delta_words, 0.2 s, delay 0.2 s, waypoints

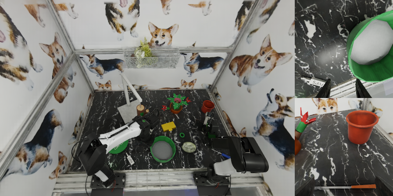R 410 825 491, 17 46 87, 98 3 -21, 95. L -5 784 311, 13 99 -1, 92 -12 -37, 40. Camera 893, -1 75 66, 100 1 0

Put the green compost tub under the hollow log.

R right 0 tipaway 0 L right 16 down 6 away 8 tipnear 1 ccw 3 tipleft 2 close 1
